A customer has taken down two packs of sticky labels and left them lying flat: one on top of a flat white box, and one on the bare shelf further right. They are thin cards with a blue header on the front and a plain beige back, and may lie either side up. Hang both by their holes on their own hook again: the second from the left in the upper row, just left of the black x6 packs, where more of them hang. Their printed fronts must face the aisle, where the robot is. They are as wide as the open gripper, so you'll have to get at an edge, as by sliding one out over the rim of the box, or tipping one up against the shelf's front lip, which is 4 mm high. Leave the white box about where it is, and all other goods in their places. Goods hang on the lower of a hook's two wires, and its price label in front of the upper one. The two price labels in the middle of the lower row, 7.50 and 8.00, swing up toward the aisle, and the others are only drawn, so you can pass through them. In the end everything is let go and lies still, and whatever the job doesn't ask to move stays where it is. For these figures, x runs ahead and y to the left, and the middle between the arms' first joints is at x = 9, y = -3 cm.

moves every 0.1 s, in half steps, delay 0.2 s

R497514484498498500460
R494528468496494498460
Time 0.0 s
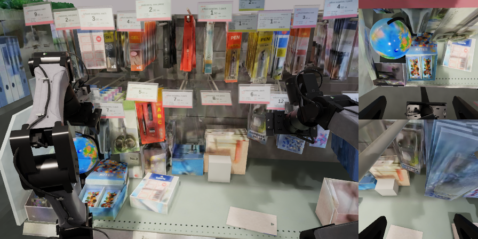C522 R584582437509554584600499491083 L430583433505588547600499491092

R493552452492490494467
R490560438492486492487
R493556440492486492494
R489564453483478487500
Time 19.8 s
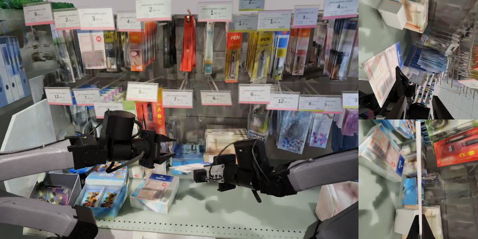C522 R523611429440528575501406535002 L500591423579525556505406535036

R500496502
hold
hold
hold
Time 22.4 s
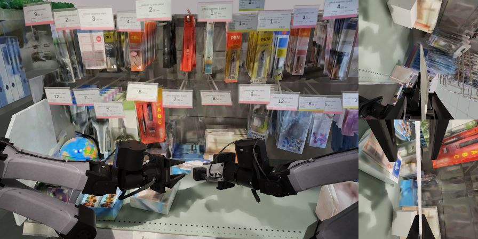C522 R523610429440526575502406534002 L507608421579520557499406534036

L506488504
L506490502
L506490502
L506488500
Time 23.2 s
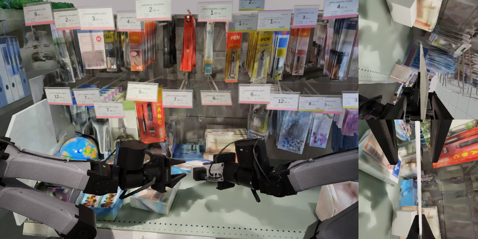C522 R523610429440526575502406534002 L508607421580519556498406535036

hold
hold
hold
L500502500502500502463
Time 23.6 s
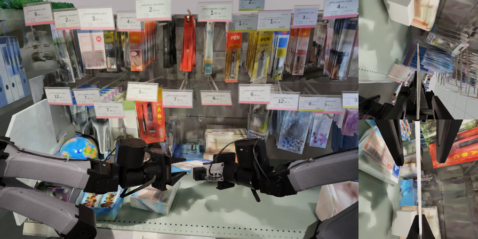C522 R523610429440527575502406534002 L508607422581518556498406534036

L500500500502500502463
L500500500502500502485
hold
hold
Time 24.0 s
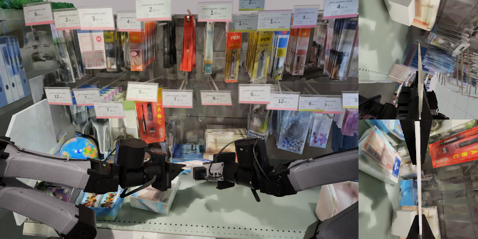C522 R523610429440526576502406534003 L508607421581519556498406534002

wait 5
R504500496500500500535
R506498492500500500535
R520492473500500500522
R536486456
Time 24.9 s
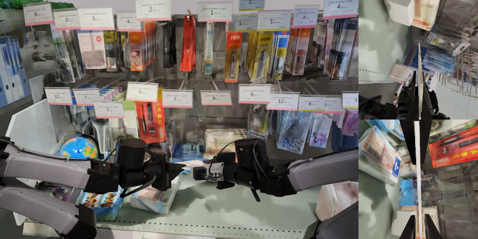C522 R523610429440527576502406535036 L508607421581519556499406533002

R549484439
R556506435
R549534445491502490500 L500492494502502494498
R542546460489504489500 L503484486503506490498
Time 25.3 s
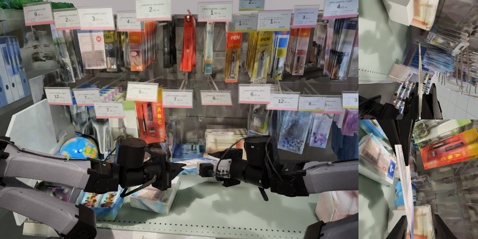C522 R528601422437520575507405530036 L508606421581518556498406533002

R529550480489506487500 L505468474507514480498
R519550489491506488500 L506458460511520475498
R514544495493504490500 L501446446514528467498
R512536495496504492500 L500446434516532465498
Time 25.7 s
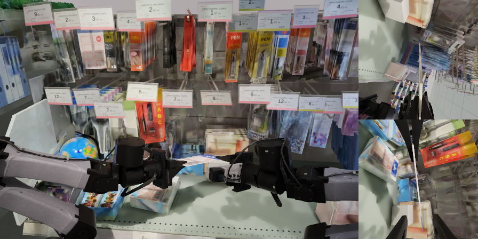C522 R532603417438523575505405532036 L509601420583510555491405530002

R506530498496502492500 L494450430518534465498
R500524500496500492500 L492448428520534465498
R490518505497496490500 L480442433522530463498
R482512507497492488500 L472436439524528463498
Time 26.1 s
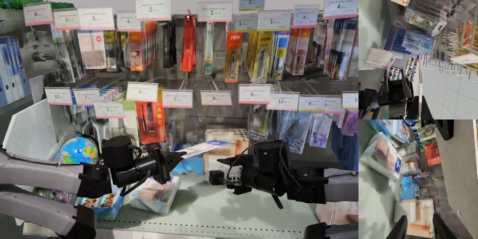C522 R532605417439525576503406533036 L507588411589485543474406523002

R482504505499492490500 L477460455519522475498
R475492509501490488500 L470462468521514475498
R467482512503486488500 L462462474523508475498
R469480510503486490500 L469478482519506481498
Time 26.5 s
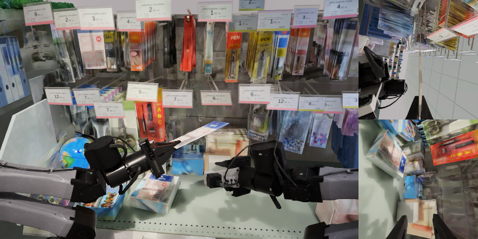C522 R531608418440530574497407536036 L503577406588466534458411517002

R465484514503484488500 L460474494521498481498
R459490514501482484500 L452470503521492479498
R463486514503482488500 L458482502519492485498
R459486514503480488500 L456480507519488485498
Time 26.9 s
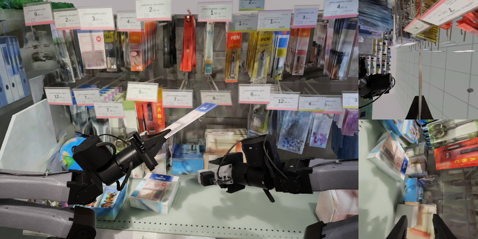C522 R525607421439536571488408536036 L494567407579448534444418505002

R455492517503478486500 L453482513519482487498
R461492514501482488500 L465492512516484491498
R457494518501480486500 L459490512516480491498
R453498521501478486500 L455488515518476493498
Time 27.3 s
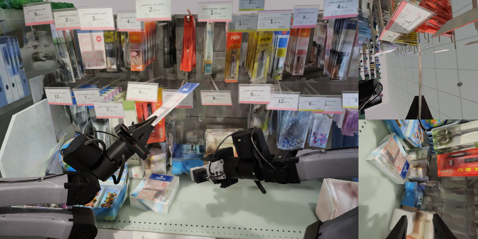C522 R520607424438539568481409536036 L487560410569438537435424493002

R461500518501480488500 L463498514514480495498
R457506520501478486500 L457492511516478495498
R451506523501476486500 L454488509516476495498
R442510531501472484500 L440482507520468493498
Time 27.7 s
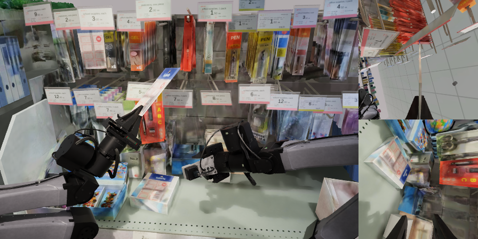C522 R515608427436544563473410536036 L479555413558430542432430478002

R442516535499472484500 L436478506520466493498
R444522533499470484500 L438478506520464493498
R446526533499470486500 L440478507518462495498
R448530531497470486500 L445480511512462495498
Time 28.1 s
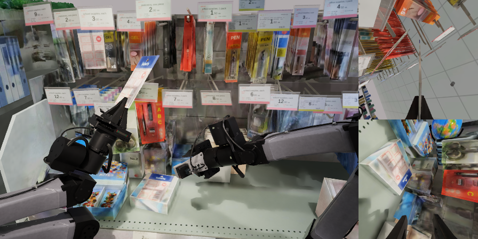C522 R507610434435550557464413534036 L466550415542422546434439457002

R450534531497470488500 L443482513510460495498
R452536533497470488500 L443484519504458496498
R454538533497470490500 L440488530498454496498
R456542533495470490500 L442494537492454494498
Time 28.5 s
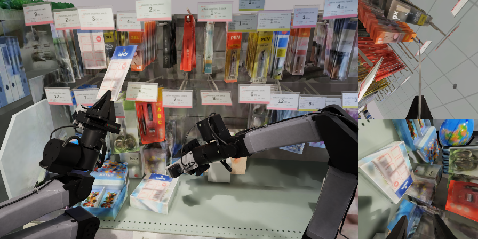C522 R499615440433555549455416532036 L456546418527417549444445438002

R458546530495472490500 L440500543488454495498
R462550530496472492500 L441506549486456495498
R464554528496472492500 L439510552484454495498
R469552526494472494500 L441496547484456497498
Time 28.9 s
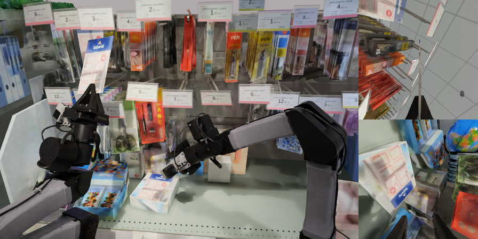C522 R493622447431559542449419529036 L444543421508416553460448425002

R475546521494474494500 L446484537486460499498
R483532511496478496500 L462486530488472501498
R488526503496482498500 L480488533486482507498
R490522499496484498500 L494492540482488509498
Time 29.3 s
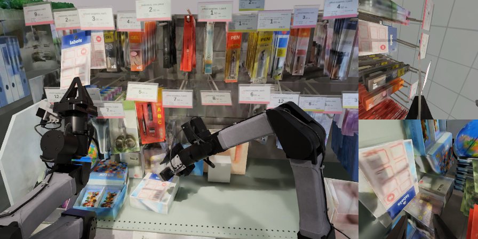C522 R489628452430562536444421526036 L434537422492415553477450416002

R492522500496486498500 L500490540481492511498
R492524504496488498500 L506492540481496513498
R496522502496488498500 L508502542479496515498
R496522500496490498500 L513512547479500513498
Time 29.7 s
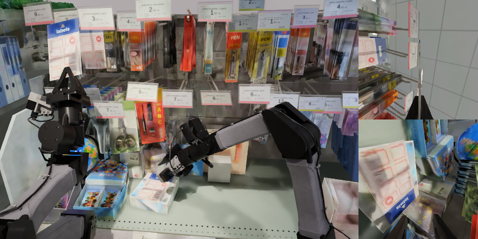C522 R488629453429562533443421524036 L431531421488414550484452414002

R496518500496490498500 L515516549479504513498
R496518500496490498500 L515514547479504513498
R496520502496490498500 L512510543479502513498
R496522500494490498500 L514506539481504511498
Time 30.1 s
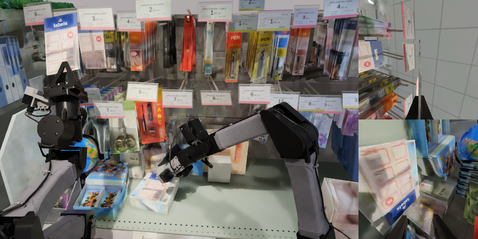C522 R488630453429562533443421524036 L430529422489414550490451414002

R498522500494490498500 L514512541480504509498
R498520498496490498500 L512520543478506509498
R498518498496490498500 L513526545478506507498
R498516498496490498500 L513526545478506507498
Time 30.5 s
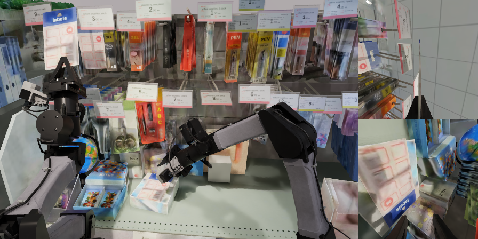C522 R487631454428562532443422524036 L430526421490414550491451413002

R498516498496492498500 L512524541480506505498
R500516496496494498500 L512524541480506505498
R500510496496496498500 L510524537482506505498
R500504496 L508518530486504503498
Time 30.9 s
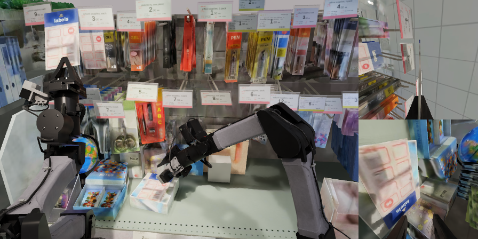C522 R487632454428563530442422523036 L431527423491415552492448415002

L505514518492504500498
L502508508
hold
hold
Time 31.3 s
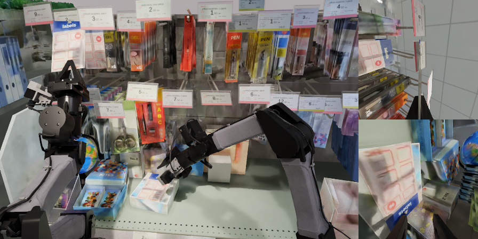C522 R487633453428563528441423523036 L432529427493419558492442419002

hold
hold
hold
hold
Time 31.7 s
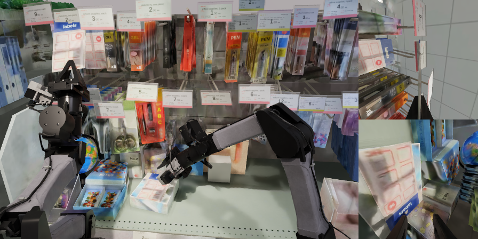C522 R487633453428563528441423523036 L432529427494419558492442419002

hold
L498498504
L501496510500502500498
L501494512
L503490510502504500498
L504484502504504500498
L504480492508504502498
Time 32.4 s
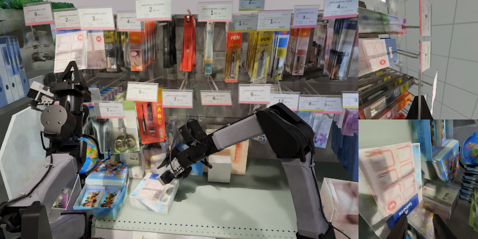C522 R487633453428563528441423523036 L432531431494421561490440421002

L503478484508502502498
L503476480510502501498
L503476480510502503498
L503476480510500503498
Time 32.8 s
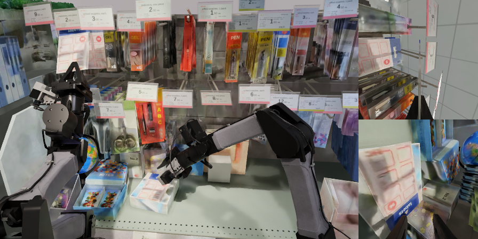C522 R487633453428563528441423523036 L432531432494422562488439422002

L503478482508500502498
L501482486506500502498
L499484488506498502498
L499484488
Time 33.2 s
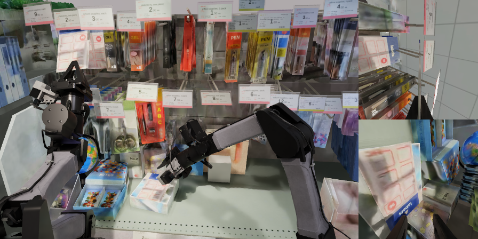C522 R487633453428563528441423523036 L433530432495420560488440421002

L502484492
L502482496
L500482496
L500482496506498502498
L502482496
L502482496
L500482496
L500482496
L502484496
L500482496
L502484496
L502484498
L502484498
L500484498
L500484498
L500484498
L502484498
L502484498
L500484498
L500484498
L500484500
L502484504
L502482508
L500500500500500500498
L500500500
L500500498
L502500498
L502500494
L502500494
L500500494
L500494494
L498488492504496500498
L498486492504496500498
L496484492506494500498
L496484492506496500498
L496484492506496500498
L498484492506496500498
L498484492506496500498
L498484492506496500498
L496484492506496500498
L498484492506496500498
L498484492506496500498
L498484492506496500498
L496482492506494500498
L496482492506494500498
L496482492506494500498
L496482492506494500498
L496482492506496500498
L496482492506496500498
L496482492506496500498
L498482492506496500498
L498482492506496500498
L497486488506496500498
L497490482506496500498
L497494480506496500498
L497488480506496500498
L497482480506494500498
L497482480506494500498
L495484480506494500498
L495484480506496500498
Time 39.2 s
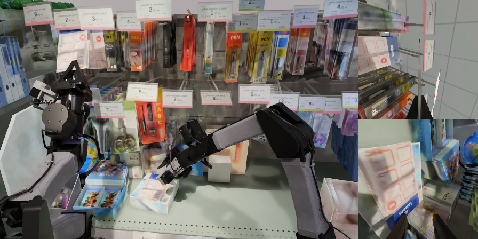C522 R487633453428563528441423523036 L433530431496421561489440421002

L495484480506496500498
L497484480506496500498
L497484482506496500498
L497484482506496500498
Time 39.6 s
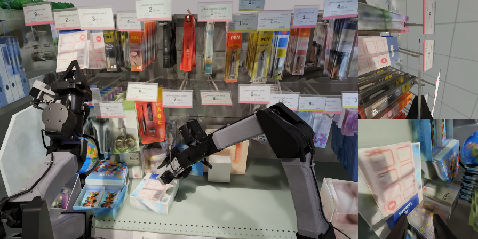C522 R487633453428563528441423523036 L433530431496421561489440421002

L497484482508496500498
L497486484508496498498
L495486484508498498498
L497486484508498498498
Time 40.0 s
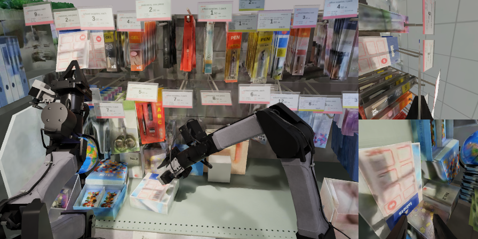C522 R487633453428563528441423523036 L433530431496421561490439421002

L497486484508500498498
L497486484508500498498
L497486488508500498498
L498486492508500498498
L498486496508500498498
L498486502508500498498
L498486506508502498498
L500500500500500500498
hold
L500500498
hold
L498494498502500498498
L498490498506500498498
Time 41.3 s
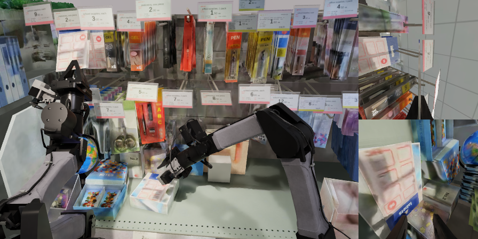C522 R487633453428563528441423523036 L433530431495421561491439421002

L496488498506500498498
L496484498508500498498
L498484498508500498498
L498484498508502498498
L498486498508500498498
L498486498508500498498
L498484498508502498498
L496484498508500498498
L496486498508500498498
L498486498508502498498
L496486498508500498498
L496486498508500498498
L496486498508500498498
L496486498508500498498
L496486498508500498498
L496486498508500498498
L496486498508500498498
L496486498508500498498
L496486500508500498498
L496486498508500498498
L496486498508500498498
L494486498508500498498
L494486498508500498498
L494486498508500498498
L496486498508500498498
L496486498508500498498
L496486498508500498498
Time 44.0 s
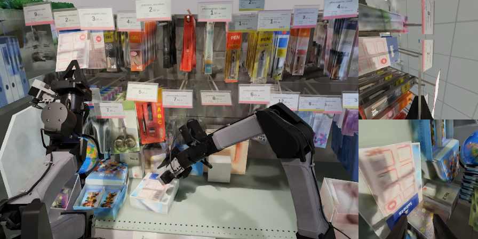C522 R487633453428563528441423523036 L433530431496421561491439421002

L496486498508500498498
L496486498508500498498
L496486498508500498498
L494486502508500498498
L494486506508500498498
L495486510508500498498
L500500500500500500498
hold
L500500498
hold
L498496494504500498498
L497494488508500496498
L497494488508500498498
L495490488508498498498
L493486488508498498498
L495486488508498498498
L495486488508498498498
L495486488508498498498
L495486488508498498498
L495486488508498498498
L495486488508498498498
L495486488508498498498
L495486488508498498498
L496486494508498498498
L494486498508498498498
L494486498508498498498
L494486498508498498498
L494486498508498498498
L494486498508500498498
L494486498508500498498
L494486498508498498498
L496486498508500498498
L496486498508498498498
